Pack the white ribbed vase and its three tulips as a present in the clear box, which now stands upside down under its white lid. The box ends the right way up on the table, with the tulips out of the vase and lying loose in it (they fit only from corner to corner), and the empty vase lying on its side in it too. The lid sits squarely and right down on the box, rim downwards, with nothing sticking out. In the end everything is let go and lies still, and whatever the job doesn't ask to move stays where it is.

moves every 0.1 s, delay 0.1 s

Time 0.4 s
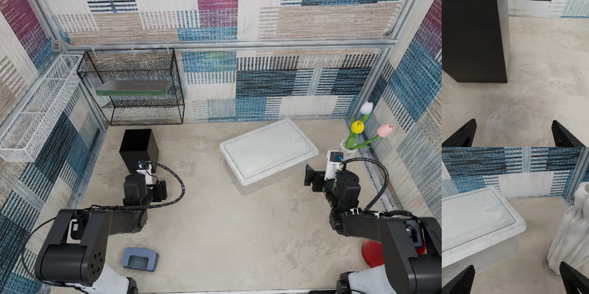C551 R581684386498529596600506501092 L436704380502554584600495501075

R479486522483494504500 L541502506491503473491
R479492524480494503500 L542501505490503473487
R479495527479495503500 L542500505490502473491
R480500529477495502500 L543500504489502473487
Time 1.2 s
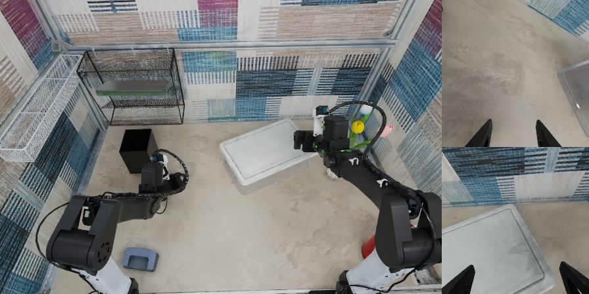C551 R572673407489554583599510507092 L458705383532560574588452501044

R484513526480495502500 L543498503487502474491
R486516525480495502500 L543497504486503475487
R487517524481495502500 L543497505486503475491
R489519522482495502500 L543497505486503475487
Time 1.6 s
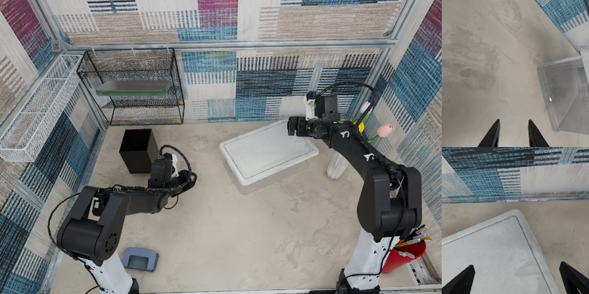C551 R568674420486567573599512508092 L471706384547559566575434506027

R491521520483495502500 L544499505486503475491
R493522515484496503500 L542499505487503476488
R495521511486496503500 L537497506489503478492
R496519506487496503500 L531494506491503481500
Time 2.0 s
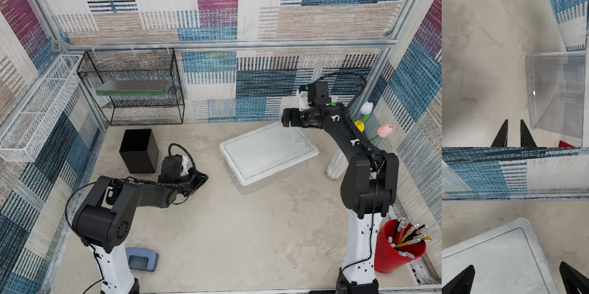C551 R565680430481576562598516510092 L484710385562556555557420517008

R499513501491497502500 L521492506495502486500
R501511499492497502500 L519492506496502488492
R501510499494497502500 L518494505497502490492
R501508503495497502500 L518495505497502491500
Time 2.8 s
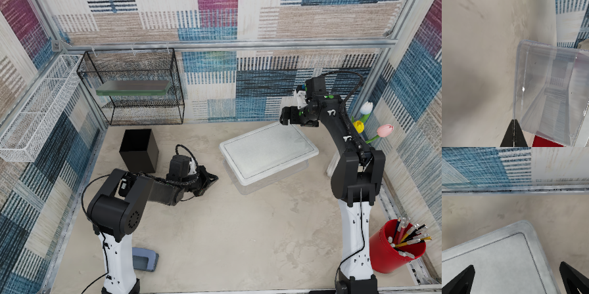C551 R565684433477581554597520511092 L492711386572550548544414525000

R500507501497498502500 L513495504498502493500
R500506501497498501500 L510494504500502495500
R500505500498498501500 L507493504501502496500
R500504499 L506494504501501497500
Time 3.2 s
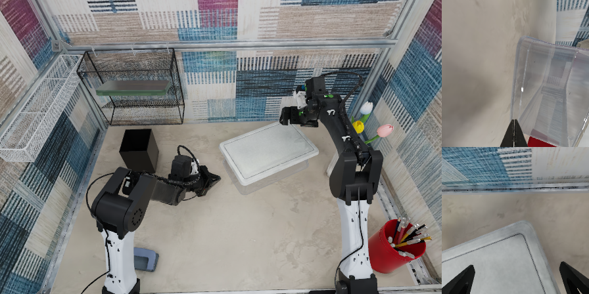C551 R565685433476582553597521511092 L494711386574548547541413526000

R500504499 L505495504501501497500
R500504499 L505495504
R501504499 L504496503
R501504500 L503497501
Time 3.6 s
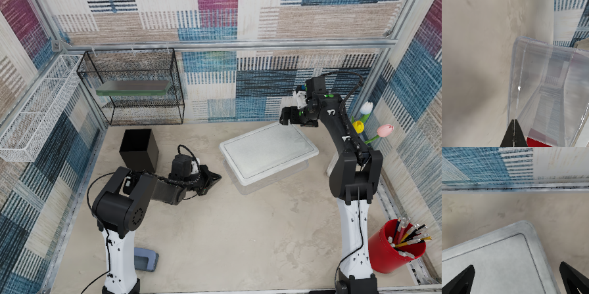C551 R565685433475582552597522512092 L495710387575547547539412525000

R500503500 L502498500
hold
R499498501
R499497501
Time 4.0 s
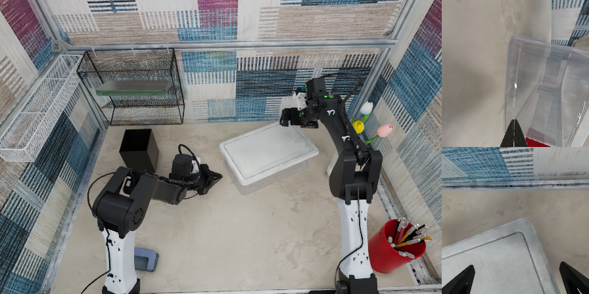C551 R565687433475582551597522512092 L495710387576546546539411525000

R499498501
hold
hold
R503505503 L507500504
R506511505 L514500508
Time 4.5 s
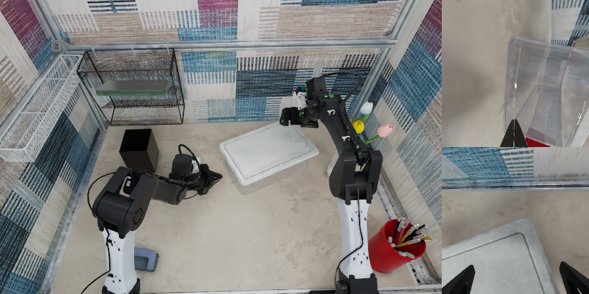C551 R565686433475582551597522512092 L496710387576546546539411525000

R505517505 L517501510
R504521504 L515503508
R501522501 L509505507498498502500
R498517499500500500500 L506506506498497502500
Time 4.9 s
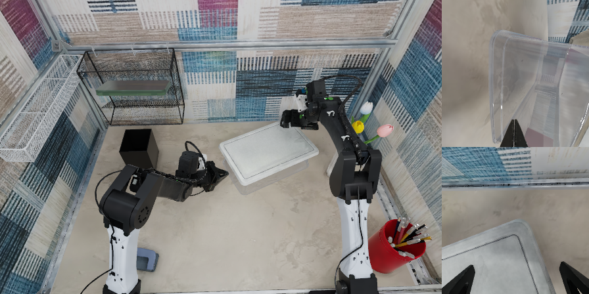C551 R566693433475584549597522511092 L502709390577544546538410522000

R495508499501500500500 L504505505498497502500
R493508495499500499500 L504505504498497502500
R491510490497500499500 L503505503498498502500
R488512486495500499500 L502505503498498502500
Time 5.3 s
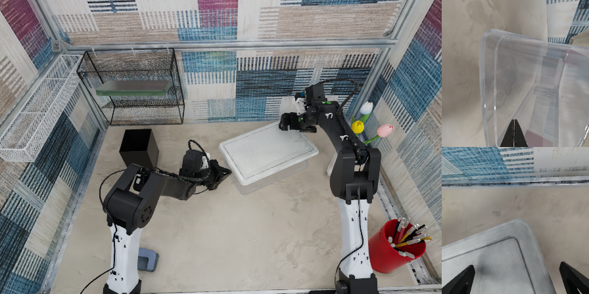C551 R566694434473581551596524513092 L504708391577544546538410523000

R484514480493499499500 L502504502
R481517476491499500500 L502503501
R477519467489499500500 L498502497499501501500
R475521459488501500500 L494502494500503501500
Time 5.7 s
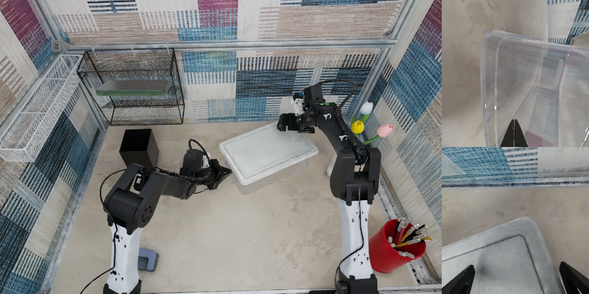C551 R563694433472581552596525513092 L505709392577544546538410523000

R475522451488503500500 L488502490500505501500
R473521445487505500500 L482502484500508501500
R470522440486506501500 L478501480500510501500
R469521440486506502500 L477498478501511501500
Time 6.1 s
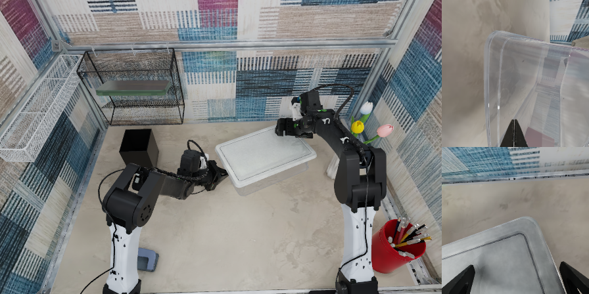C551 R560693425476580554597523509092 L501711390579545542539411523000

R471522441487507502500 L479492477502512501500
R473522442487507502500 L481490476503513500500
R474521443488508501500 L481489476503513500500
R474521444488508501500 L482490475503513499500
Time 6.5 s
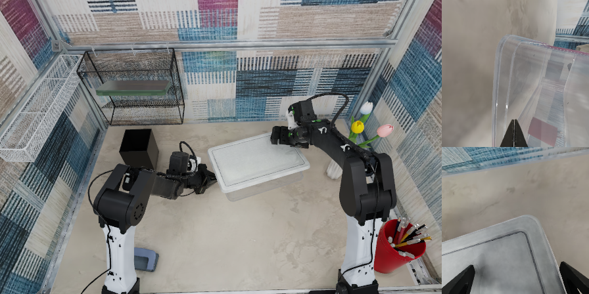C551 R554693414479581555597524502092 L492712386581546536541411521000

R475520444488508500500 L483490474502513499500
R476519444489508500500 L484491473502514499500
R477520443489508500500 L484491472501514499500
R478519443489508500500 L484491470501515498500
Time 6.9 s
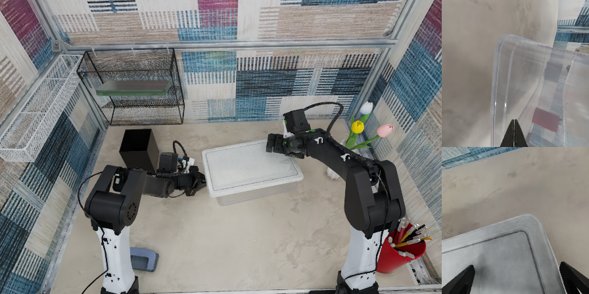C551 R550693405484581556597523494092 L486711383583546530543411518000

R478518444490508500500 L485492469501514498500
R479518445490508500500 L485492469501514498500
R481518446491508500500 L486491470500514498500
R481517446491508500500 L486491469500514497500
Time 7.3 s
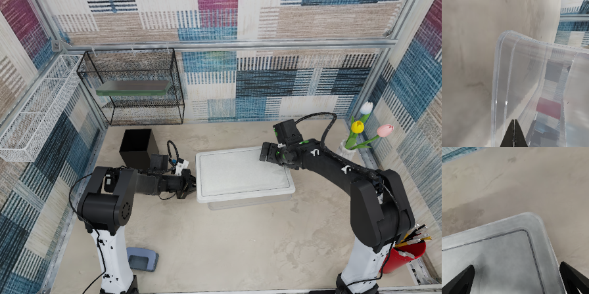C551 R545693394489581557596523486092 L479712378585547523544412514000

R483515448492509500500 L487489471500514497500
R484514451492509500500 L487489472500513497500
R490512459493508500500 L491488476500512497500
R495511467494507499500 L495490478499510497500
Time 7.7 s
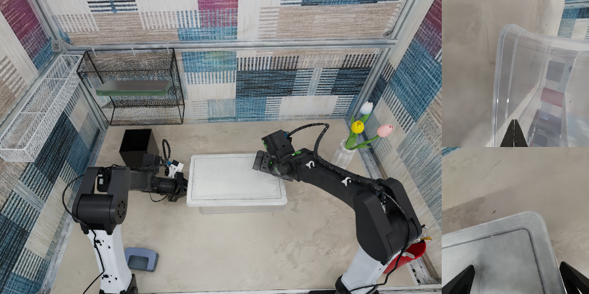C551 R539693384494582558595523477092 L472712374587548515547412509000

R502508478496506498500 L499491482499507496500
R508505485498506498500 L501493485498505496500
R513502488499505497500 L497494487498503497500
R517499490499505497500 L492494489498502497500
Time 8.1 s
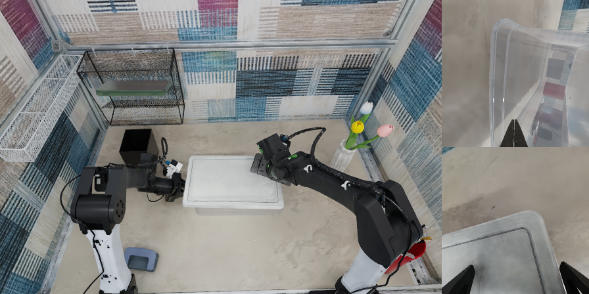C551 R538693382496582558594523473092 L472711372587547512547412505000

R524495490499504497500 L485494489498502497500
R529492491500503497500 L477494491498502497500
R529482491498501498500 L473487491498501498514
R523473492496498498500 L473481488496502499505
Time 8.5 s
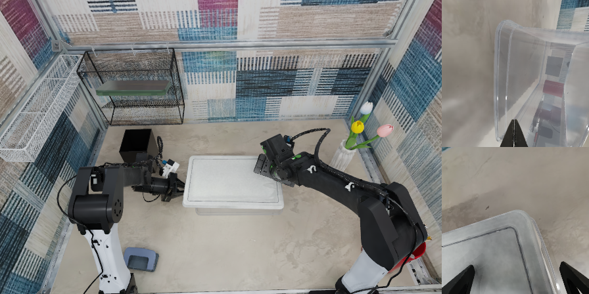C551 R543692381498583556593522471092 L467709373587547513547412504001

R514478490491492500491 L479475482495503502505
R508485488487487502491 L483469480495503504500
R506495482483483503488 L488465478495503509511
R505502478480481504492 L490461478495503513508
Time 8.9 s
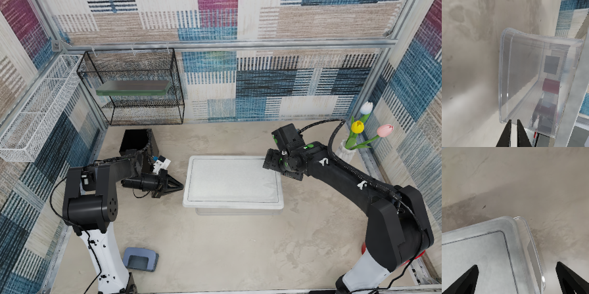C551 R547686380492588548595521477080 L460703372586550511550413505009

R501504476479480507489 L495459481495503516513
R500504474479480509493 L499462482494503518509
R499500473480480511490 L504468482493503519514
R498495473481481513493 L509471482491503520510
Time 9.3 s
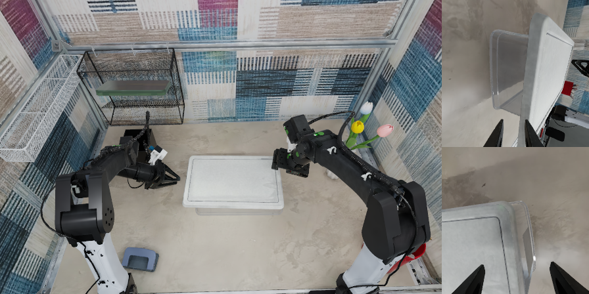C551 R549687377478593528596526488067 L459691372577563510563422500026

R496489473482482516490 L511472482491502521514
R495486472483483518493 L511473482491501521509
R495481473484484521489 L512474479492501521514
R495478473485485523492 L512475477492500521510
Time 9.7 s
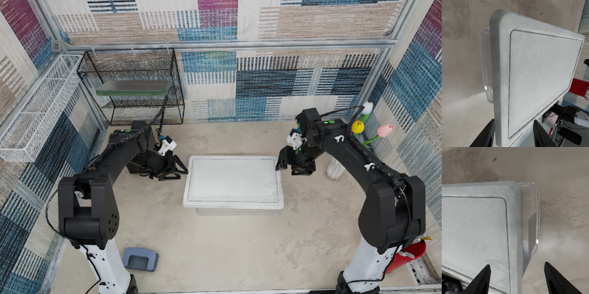C551 R549684374462592512592538496056 L465684372566575506575434498042

R494483477489488517500 L505482478493499516505
R494489480492492511500 L496489481494497511500
R493494483495495506500 L490494482494497507500
R495496487496497504500 L488495485495497505500
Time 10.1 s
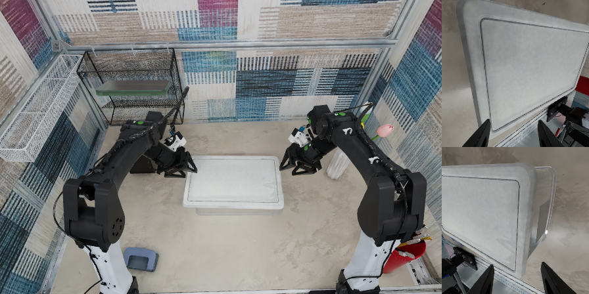C551 R549680371448586501586552500050 L471680370557582502582443498049

R497497490497498503500 L490494487496497504500
R498498491497498502500 L491493488497498503500
R498499493 L493493490498498502500
R499499495 L496495493
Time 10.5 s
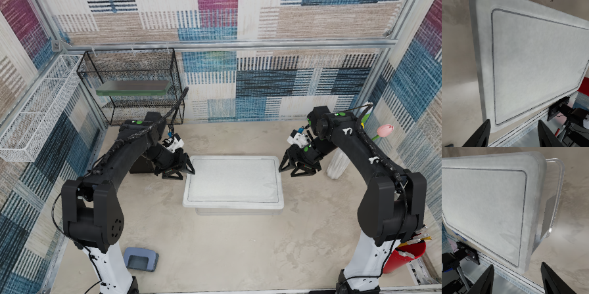C551 R548679368446584498584554501050 L469679368554584501584446501049

R500499498 L498498496
L500502498
L500502499
L500502500
